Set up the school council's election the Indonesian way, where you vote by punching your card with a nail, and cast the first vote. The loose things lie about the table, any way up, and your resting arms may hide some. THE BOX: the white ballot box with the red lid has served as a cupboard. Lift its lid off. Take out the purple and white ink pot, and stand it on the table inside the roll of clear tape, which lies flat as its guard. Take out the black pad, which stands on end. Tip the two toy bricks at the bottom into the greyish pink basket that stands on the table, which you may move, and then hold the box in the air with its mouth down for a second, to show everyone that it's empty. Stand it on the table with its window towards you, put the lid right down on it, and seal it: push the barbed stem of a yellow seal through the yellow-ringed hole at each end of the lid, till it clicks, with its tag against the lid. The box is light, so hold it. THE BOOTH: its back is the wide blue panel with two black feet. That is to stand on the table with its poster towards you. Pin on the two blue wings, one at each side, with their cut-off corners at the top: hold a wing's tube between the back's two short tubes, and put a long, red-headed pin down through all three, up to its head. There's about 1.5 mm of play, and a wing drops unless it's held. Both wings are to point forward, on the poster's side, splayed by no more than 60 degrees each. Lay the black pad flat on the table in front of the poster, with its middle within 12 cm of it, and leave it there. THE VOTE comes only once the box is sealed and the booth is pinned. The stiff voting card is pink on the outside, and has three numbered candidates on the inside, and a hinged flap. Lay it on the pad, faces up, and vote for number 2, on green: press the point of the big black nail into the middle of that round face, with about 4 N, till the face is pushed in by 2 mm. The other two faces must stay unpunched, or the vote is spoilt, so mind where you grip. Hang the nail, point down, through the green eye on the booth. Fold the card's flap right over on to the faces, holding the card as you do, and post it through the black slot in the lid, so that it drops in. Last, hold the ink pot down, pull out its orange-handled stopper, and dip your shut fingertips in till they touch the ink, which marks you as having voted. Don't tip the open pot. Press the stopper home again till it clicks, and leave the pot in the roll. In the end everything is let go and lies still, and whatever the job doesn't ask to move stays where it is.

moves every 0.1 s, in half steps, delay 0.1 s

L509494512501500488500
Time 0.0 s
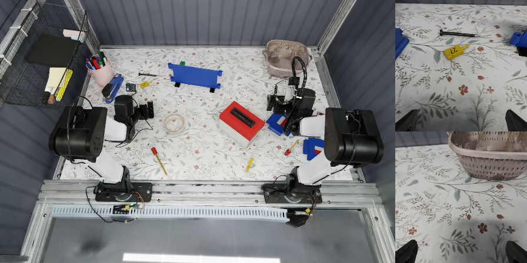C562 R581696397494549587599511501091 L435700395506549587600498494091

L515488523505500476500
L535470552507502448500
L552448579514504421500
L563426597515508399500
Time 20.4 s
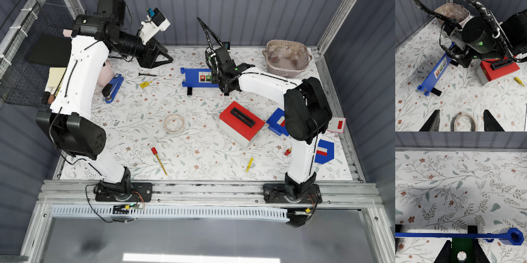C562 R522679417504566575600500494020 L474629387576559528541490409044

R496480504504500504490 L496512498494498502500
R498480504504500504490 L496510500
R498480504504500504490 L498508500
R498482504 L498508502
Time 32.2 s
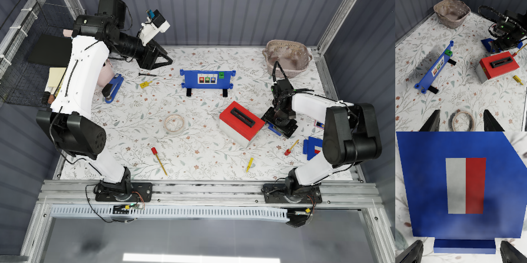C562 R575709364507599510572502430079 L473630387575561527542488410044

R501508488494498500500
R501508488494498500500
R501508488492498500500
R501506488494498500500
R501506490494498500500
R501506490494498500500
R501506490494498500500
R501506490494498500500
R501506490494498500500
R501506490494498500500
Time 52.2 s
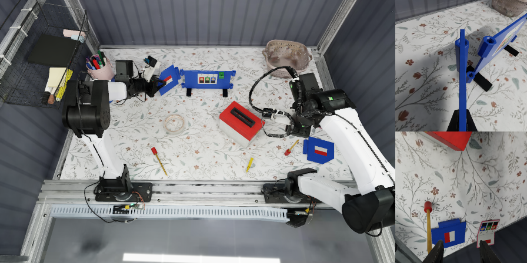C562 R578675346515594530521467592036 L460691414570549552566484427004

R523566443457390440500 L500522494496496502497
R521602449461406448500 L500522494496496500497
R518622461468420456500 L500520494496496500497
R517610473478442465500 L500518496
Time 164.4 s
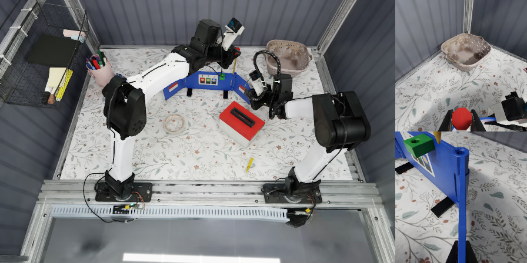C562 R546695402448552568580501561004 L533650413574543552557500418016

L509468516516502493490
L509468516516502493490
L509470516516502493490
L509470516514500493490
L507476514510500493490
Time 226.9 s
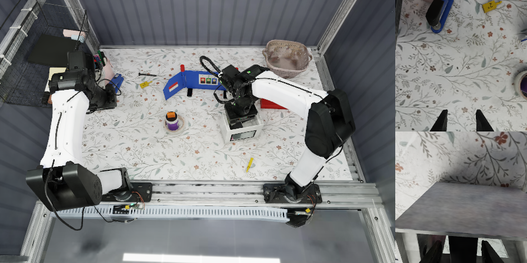C562 R532690361499600501597501522039 L419662367494591542599501512028

R502508494
R502508494
R502508494
R502508494
R502508494
R502508494
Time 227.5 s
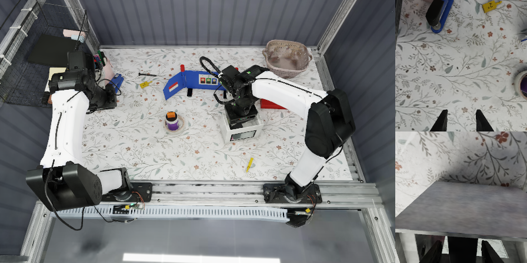C562 R532690361499600501597501523039 L419662367494591542599501512028

R502506496
hold
hold
hold
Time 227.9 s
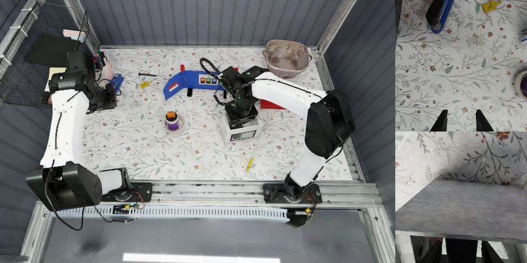C562 R533691360500600500597500524039 L419662367494591542599501512028

R498502498500500500460 L514490507504508498500
R500502498500500500460 L529480513508516496500
R500498500500500500479 L563452525519536489500
R500494504500500500479 L592424535531554484500
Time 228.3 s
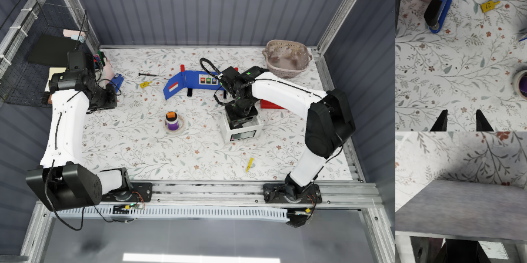C562 R533691360500600500597500524021 L421661367496590543600500510028

R500484504500500500479 L618394534543570480500
R498474508 L632380527549578477500
R498440506 L637372509553582477540
R498410506 L638370495553584477540
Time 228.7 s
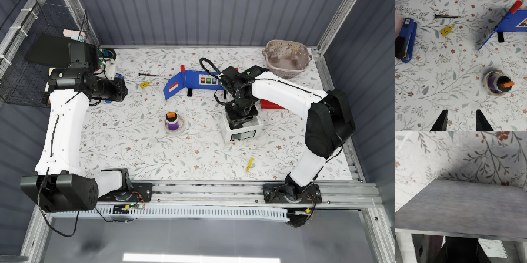C562 R533690360500600500597500524021 L436649372520581556597491478037

R502396500500498500490 L640378487557588479540
R506396494502498500490 L643382485559590479523
R513402483506500506490 L646398493561590479514
R519402477515500511490 L644406501563588477500
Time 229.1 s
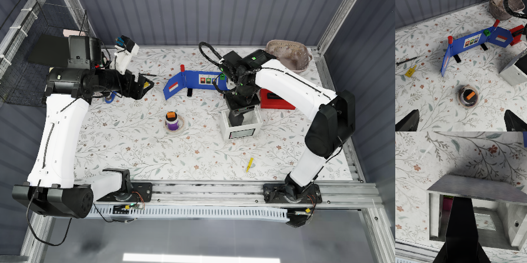C562 R531675362497600503597502525021 L455634370551563559579492439089

R521400473521500515490 L647418514567590477500
R519394475527500519490 L648436526567590477500
R511420485519500515490 L649458514569592474500
R506448494512500509490 L646468497573592472500
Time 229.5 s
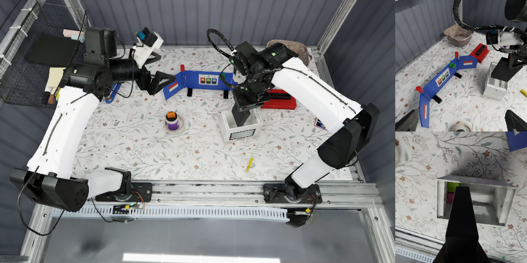C562 R534662359490599513597506525021 L476626373580541544547505412090

R500470500504500504490 L633470469575588470500
R498478502 L620466454576586468500
R473450515510506530490 L590468453565570471500
R447426527515512557490 L564474457553554475500
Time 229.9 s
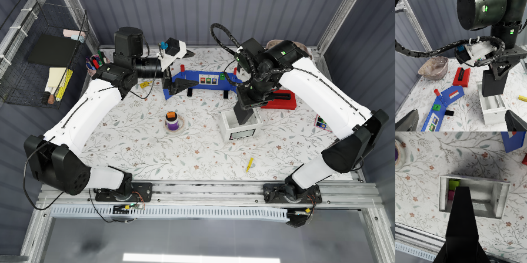C562 R535658358488598515596508526021 L495627371596521516510528405090

R430390536520516583490 L534478468537534482500
R418356538527516601490 L519482477525522489500
R421332530529508605490 L511488487516514493500
R423320524529500605490 L509496490508510498500
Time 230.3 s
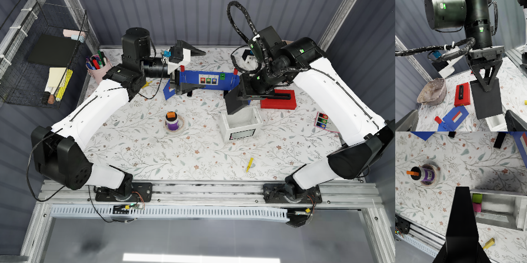C562 R528646362459588524591537520021 L500624368599511504498544410090

R439344513524494585490 L510500491504508498500
R450368507521490567490 L510502493502508500500
R464408502516492545490 L510502493502508500500
R476434503512494529490 L510504493502506500500
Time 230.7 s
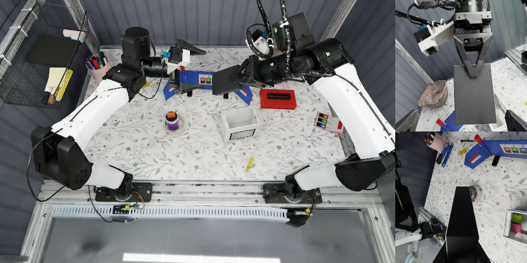C562 R522629363431565531572565524021 L500624368599510503498546411090

R484450503509496522490 L510504495500506500500
R488458503509498516490 L510504495500506500500
R490462505509498514490 L510502495500506500500
R492464504509498512490 L510502495
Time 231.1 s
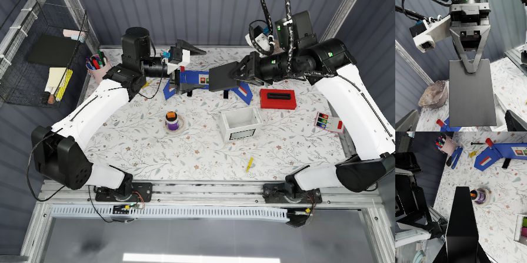C562 R521626363427561530568569525021 L501624368599510502497546411090

R492464504509498512490 L510502495
R492464504511500511490 L510502495
R492464504511500511490 L510502495
R492464506511500511490 L508500496
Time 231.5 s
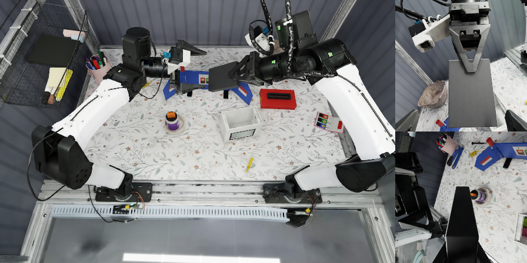C562 R520626363426561530567569526021 L501624368599511502497546411090

R492466504509500512490 L504496496
R494466504509500510490 L502494496
R494466504509500510490 L500494498
R494466504509500510490 L500494498
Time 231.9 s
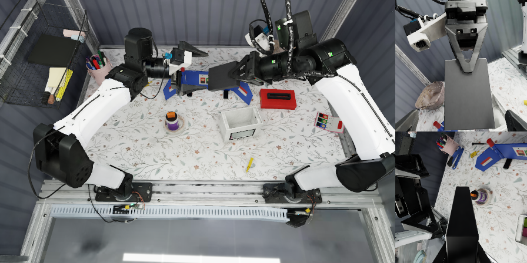C562 R520625363426560530567569525021 L502625367599511500495545411090

R494466504509500510490 L500494498
R494466504509500510490 L500494500
R494466504510500509490 L500494500
R494470502509498510490 L500494500
R496480500506498506490 L500494500
R498486500504500504490 L500494500
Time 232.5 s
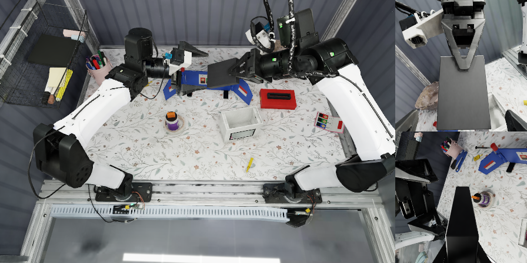C562 R520623364425558532565571527021 L502625367599511500495545411090

R500488500 L500494500
R500488500 L500494500
R500488500
R500490500
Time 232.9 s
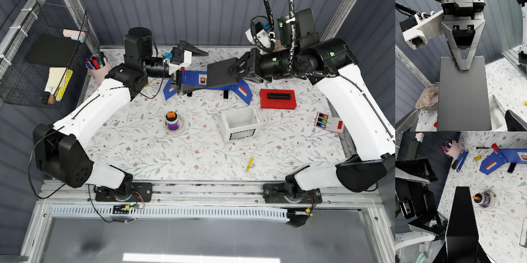C562 R519623364424557532565571527021 L502624367599510500495546411090

R500490500
R500488500
R500490500 L504500500
R500490500 L508500500
R500490500 L516502499502498498500
R500490500 L524504503
R500490500 L528506507502494498500
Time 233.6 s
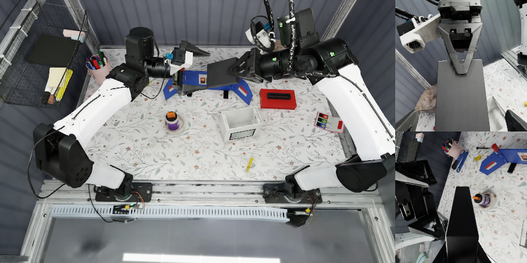C562 R519623364424557532565571527021 L503624366599510498494547412090

R500490498 L531514512498492498500
R500492498 L529516515496490500500
R500494500 L527516515496490500500
L525518515494490500500
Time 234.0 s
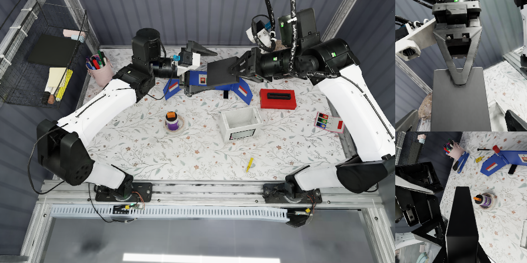C562 R520622364424556533564571528021 L508623365600508498494550414090

L521516515494490502500
L517516515494492502500
L515516515494492502500
L517512515494492500500
